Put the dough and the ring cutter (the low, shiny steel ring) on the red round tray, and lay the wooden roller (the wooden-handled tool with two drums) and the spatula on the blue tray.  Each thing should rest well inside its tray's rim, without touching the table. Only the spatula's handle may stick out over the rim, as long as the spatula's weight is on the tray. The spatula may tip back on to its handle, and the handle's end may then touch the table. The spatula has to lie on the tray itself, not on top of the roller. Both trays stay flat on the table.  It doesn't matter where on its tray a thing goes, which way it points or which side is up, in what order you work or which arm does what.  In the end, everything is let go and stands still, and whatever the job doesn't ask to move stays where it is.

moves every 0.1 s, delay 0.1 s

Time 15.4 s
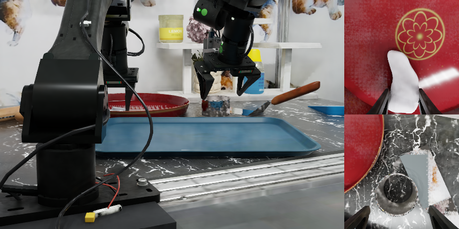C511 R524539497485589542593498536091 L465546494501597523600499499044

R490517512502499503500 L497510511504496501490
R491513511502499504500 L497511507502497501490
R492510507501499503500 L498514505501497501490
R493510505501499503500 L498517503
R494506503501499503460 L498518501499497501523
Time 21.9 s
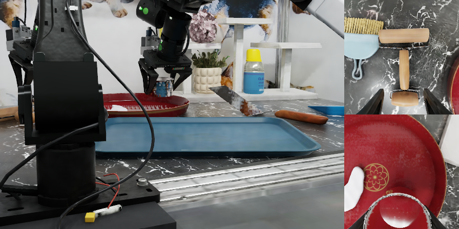C511 R487536511474588539584501554069 L426530467470593522560501580061

L500498501
L501498501
L501498501
R496508504 L497507504
R493517508 L494517506
R493521509 L491528509
R494522508 L488537509
R497515505 L488538506
R497508506 L489534506
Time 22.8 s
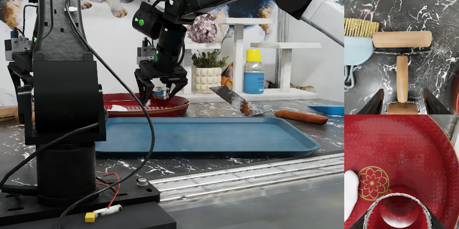C511 R484544513475589538584501554069 L423539470469593521559501581061

R498504505 L491525506
R499505505 L493520506
R500506504501501500523 L495517503
R501506503500501500523 L497516501
R502505502500501499521 L498517499
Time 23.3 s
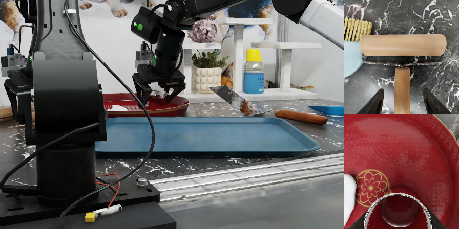C511 R483545514473588539584501554090 L420545472468592523558500581061

R503504502 L499518499
R503504502 L499519498499502499460
R504504501 L499519498499502499460
R506492499 L500516498499502498460
R507480496 L503516497498503497477
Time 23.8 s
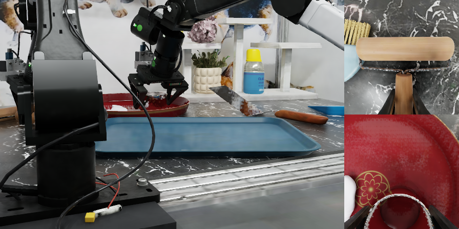C511 R483545514473588539584502554090 L419547473467591524558500581024

R510466493 L503516497498503497478
R512453490 L503516497498503497478
R514449490 L503516497498502497490
R522444487499500499500 L503516496498502497490
R529442485499500499500 L503516496498502497490
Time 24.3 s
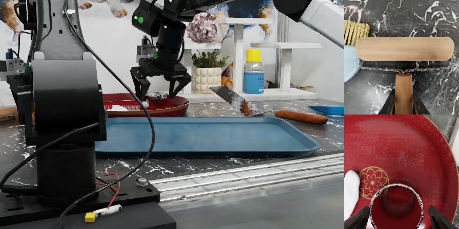C511 R486538513476589538584500554090 L419547473467591524559500581023

R531449484498499499500 L503516496498502497490
R538459481497499497500 L503516496498502497490
R543469480495498496500 L503516496497502497490
R544478481495498494500 L503516496498502497490
R545478482494498495500 L503504496498502497490
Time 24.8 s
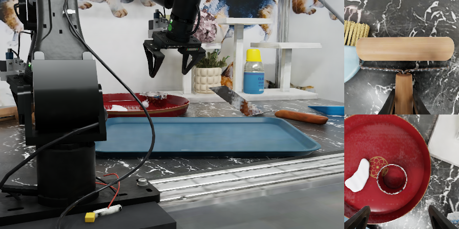C511 R496524507477591535583500555091 L419547473467591524559500581023

R546477481495498495500 L503493496498502497490
R544479480495497496500 L504486496497502497490
R544479480495497496460 L515480489497505497490
R543481480494497496460 L526474484498508498490
R545483479494497495478 L536469480499510498490
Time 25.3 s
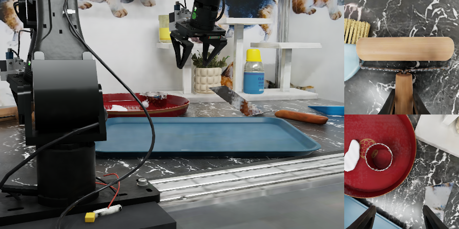C511 R510519502480593529582500557051 L420547470469592522560501580023

R547486478493497495500 L543466478500513499490
R548488477493496494500 L545464483503516500490
R548488477493496495500 L543467483504517500490
R535490481495497496500 L529474489503512500490
R536492480495497496500 L528476491504513500490
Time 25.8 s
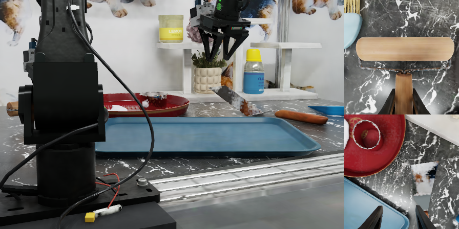C511 R524515497484596522580500559051 L436540461474593524572502569023

R538493479494497496500 L532477490503515500490
R546495476493497494500 L538477483503517500490
R550493477493497495500 L543473484504519500490
R550493475493496495500 L544474484504520500490
R548496474493496495500 L540477484504519500490
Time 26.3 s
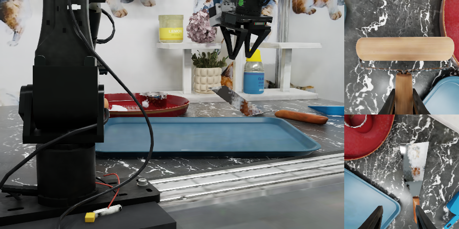C511 R537514493487598517579499561051 L449535454479593529583502555023

R547498475493496495500 L540480482503519499490
R546501475493496495500 L540481481502519499490
R545503475493496496500 L541481481502519499490
R541506476494496496500 L542482480502519499490
R537508477494496497500 L542484479502518499490
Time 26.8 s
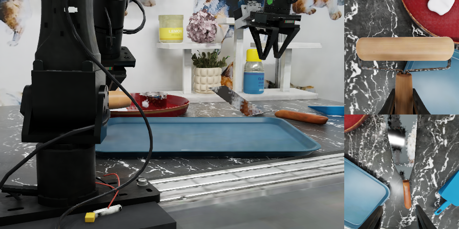C511 R553515487491599511578500563051 L465532447486593534594501535023

R534510478495497497500 L543485478502517499490
R524507483496497498500 L530487484502512499490
R516511486497498499500 L529488484502511499490
R511515489 L532489483502511499490
R511518489 L534489482501511499490
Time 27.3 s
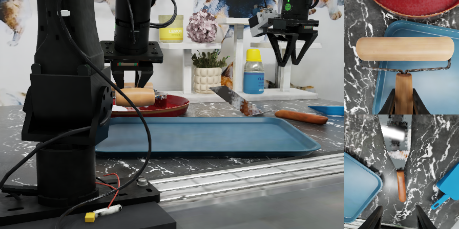C511 R560520484493599508576500565051 L478530440493593536598501518023

R509517491 L534493484502509499490
R505513494 L527496488502505499490
R504512494 L521499490502502500490
R504509493 L511501498503500500490
R505508492 L505503504504499500490
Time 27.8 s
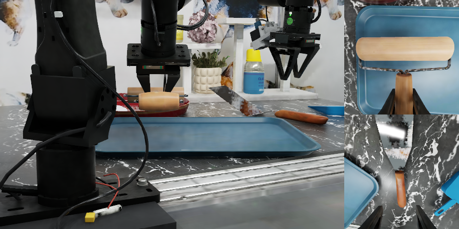C511 R561526484493599508576500565051 L490531434497594535600501506023

R505506492 L500505507504498500490
R506506491 L499505508504498500490
R506505491 L499503509504499499490
R507505490497500499500 L500501509504499499490
R507504489497500499500 L500501510504499499490
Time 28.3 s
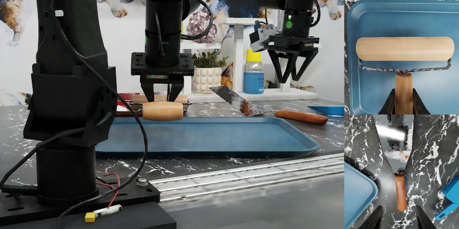C511 R560527485492599509576500565051 L490535435497594535600501507023

R507504489497500499500 L500503509503499499490
R508504488496500499500 L500501507503500499490
R508503488496500499500 L500498506
R508503489497500499500 L501495505503500499490
R508503489497500498500 L501495505503500499490
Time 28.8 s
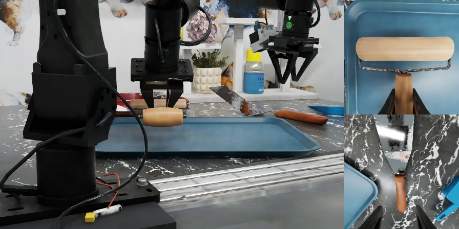C511 R560528485492599509576500565051 L490537436497593536600501508023

R508503489497500498500 L500495504
R508503489497500498500 L500495504
R508503489497500498500 L500495503
R508503489497500498500 L500495503
R507501490497500499500 L500495503
R505499492 L500495503
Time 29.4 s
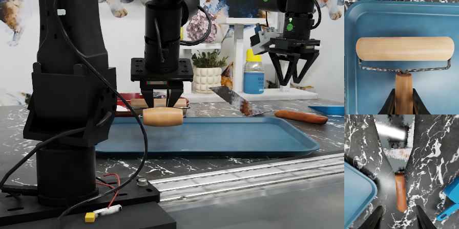C511 R561529483493600507576500565051 L490537436497593536600501508023

R503497495 L501495503
R502498496 L501495503
R502498497 L501496502
R502498497 L501496502
R502498497 L501496502
R502498497 L501496502
R502498497 L500496502
R502498497 L500496502
R502498497 L500496502
R502498497 L501496502
R501498497 L501496501
R501499498 L501496501
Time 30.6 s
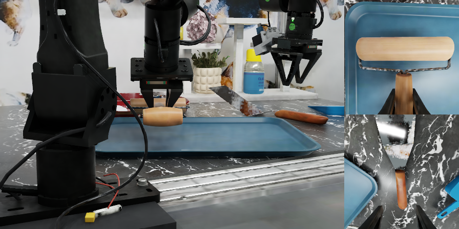C511 R562528482493600507576501565051 L490537437497593536600500508023

L501496501
L501496501
L501496501
R499511502500498500500 L501504506
R498521504500497500500 L501513511501499500490
R496532507500495500500 L501518512
R493538510501494500500 L500523511
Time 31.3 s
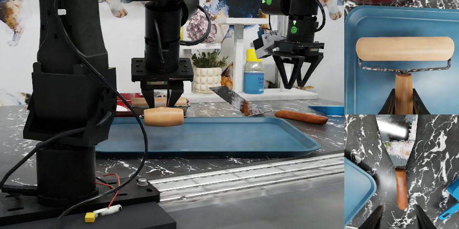C511 R562532481493600505574501567051 L491539439497593538600500508023

R492540511501495500500 L499520507
R492537511502496501500 L499515506
R491529511502497502500 L499512505
R492523511502498502500 L499512504
R493518509 L499512503500500501530
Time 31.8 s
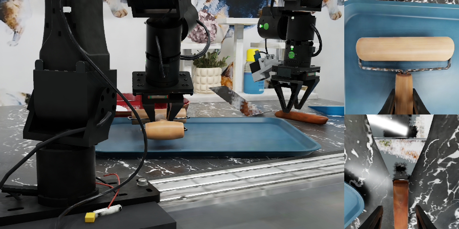C511 R561544483493600505571502570051 L490544441497592538600499509023

R495515507 L499511501499500501530
R496514504 L499508500499500501525
R497514503 L498509498
R497515502500500500460 L498509496497500501500
R497515502500500500460 L497510495497500502500
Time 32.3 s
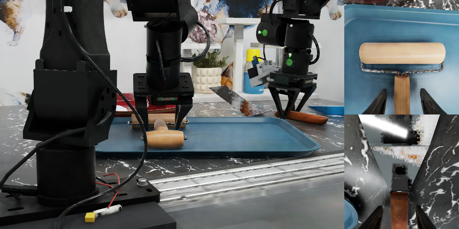C511 R561548484492600506571501571033 L491544443498591541600498509052

R498512503500500500468 L496495491496500502500
R498511502500500500476 L496481488496500502500
R498511502500500499476 L496478488496500502500
R498511502500500499476 L493467488
R498511502 L488465484
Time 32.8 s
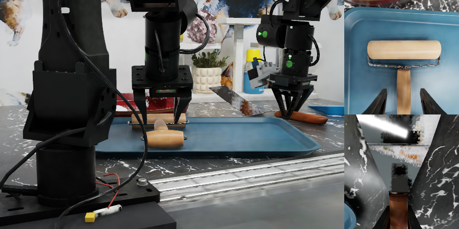C511 R561548484492600506571501571025 L491538441498591541600498509052

R498511502 L483463479496500502500
R498511502 L485472482496500502500
R498511503 L479478481495501502500
R499511503 L472485478494502502500
R499511503 L466484476494502501500
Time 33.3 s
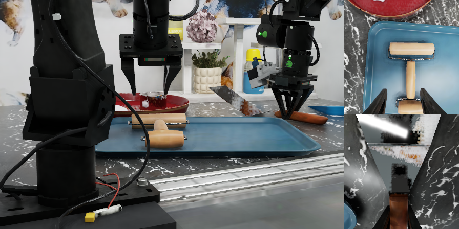C511 R561548484492600506571501571025 L483525437496591542599499511052

R498496502 L464486476495503500500
R498481502 L465492476494504500500
R495472491500503499490 L473501479493505500500
R490465481500505500490 L484507482493506500500
R486461474502506501490 L492509484493506499500
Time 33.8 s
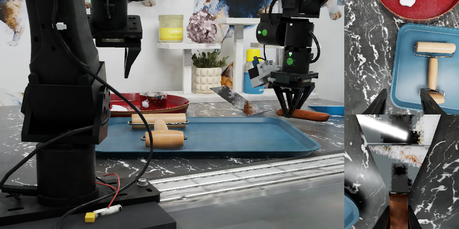C511 R561545481494600503571502570025 L467519433493590542599501514052

R484463468503508502490 L497508488494505499500
R485468466503511501490 L500506490495504498500
R485472464502513501490 L504505492496504498500
R487477462501514500490 L504505492496503498500
R489480462501516500490 L504505492496502498500
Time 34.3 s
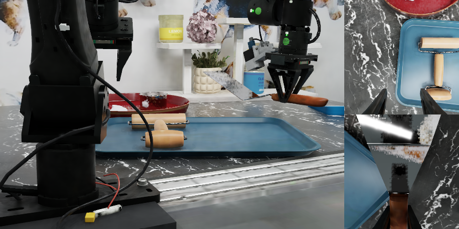C511 R554535465493600504575503566025 L466520431495591541599501511052

R489481462502517500490 L503505492496501498500
R489482462503517500490 L503506492496501498500
R489483462503518500490 L503505493496501498500
R489483463503518500490 L503506493496501498500
R488483464503519500490 L503505493496501498500
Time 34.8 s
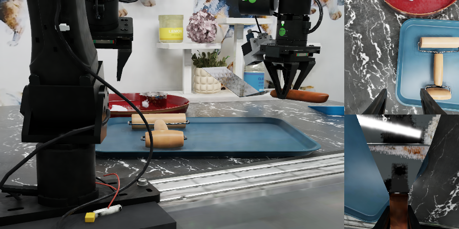C511 R549531447496600503582501557025 L466520431495591541599501510052

R485481465504519501490 L503505493496501499500
R483481466505519502490 L503505493496501499500
R484484465505518502490 L503505493496501498500
R484488465504518501490 L504505493496501498500
R485490465504518500490 L504505493496501498500
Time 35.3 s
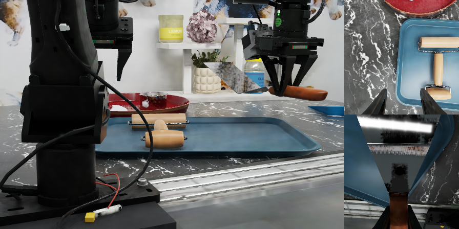C511 R543528430496600504589502545025 L466520431495591541599501510052

R484491466504517500490 L503505493496501498500
R483493465505516501490 L503505493496501498500
R485494471505515501490 L504505493496501498500
R487500476505513501490 L503505493496501498500
R489504483505511501490 L503505493496501498500
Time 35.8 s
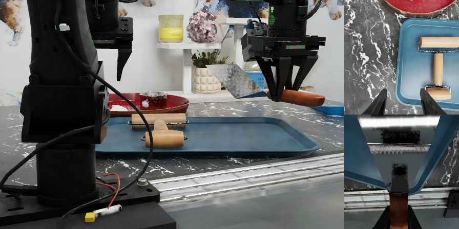C511 R538528414498600504594500534025 L466520431495591541599501510052

R490506486505508502490 L503505493496501498500
R489508493505506503490 L503505493496501498500
R490508500505505504490 L503505493496501498500
R492509505505504503490 L503505494497501499500
R496510506505502501490 L502504496
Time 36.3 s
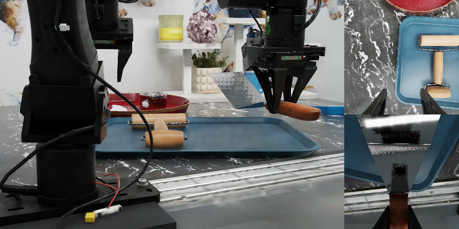C511 R536532409498600504596501528025 L466520430496592539600500510052

R497509506505502501490 L501503497
R497509507505502501490 L501502499
R497508507505502501490 L501502499
R497509507505501501490 L501501499
R497506507505501501490 L501501499
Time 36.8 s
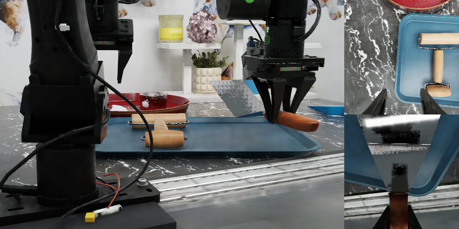C511 R536536409498600504596501528025 L466521430496592538600500510052

R497504507505501501490 L501502499
R497501507505501501490
R498500507505501500490
R499500507505501500490
R499500507505501500490
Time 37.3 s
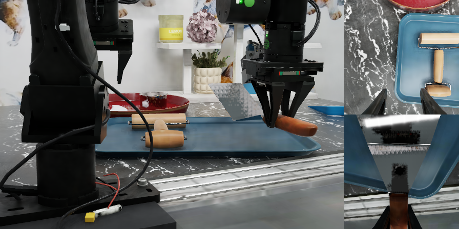C511 R535536409497600504596502528025 L466521429496592538600500510052

R499500507505501500490
R499500508505501499490
R499500508505501499490
R499500507505501500490
R499499507505501500490
R499499507505501500490
R499499507505501500490
R499499507505501500490
R500508508505501500490
R500517509505501500490
R500522509505501500490
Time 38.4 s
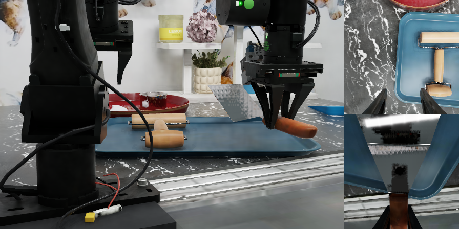C511 R536539409497600504596501528025 L466521429496592538600500510052

R497521509505501500490
R494515508505501502490
R493511507505501502490
R494509508505501502490
R495509508505501501490
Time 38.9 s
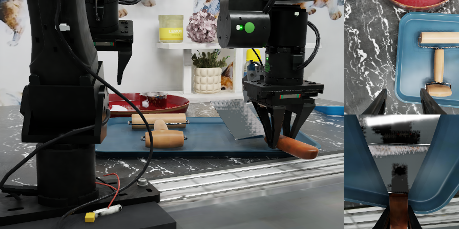C511 R537545410498600504596500527025 L466521429496592538600500510052

R497509509505501500524
R497510508505501500524
R497510508505501501521
R495510507505500501500
R495510507505500501500
